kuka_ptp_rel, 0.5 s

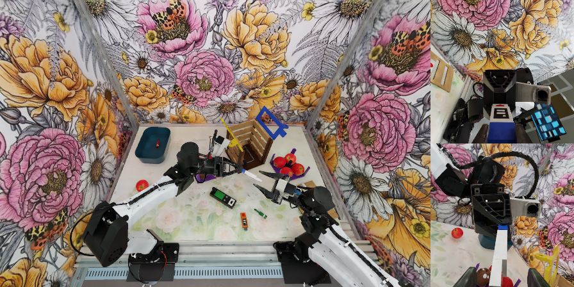R joints 24 33 19 29 -41 -16, 178 -100 308, 39 90 19, 79 -43 43, 47. L joints -37 76 52 24 57 -62, 209 -29 325, -8 -100 0, -46 4 89, 24. Camera -138 63 879, 64 -1 -77, 0 -100 1

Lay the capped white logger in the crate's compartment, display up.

R: PTP_REL {A1 -8.60, A2 -3.96, A3 8.52, A4 -34.62, A5 -13.20, A6 -5.98}
R: GRIP(48.2)
L: PTP_REL {A1 -4.51, A2 5.62, A3 -5.20, A4 13.79, A5 1.23, A6 15.41}
L: GRIP(18.1)
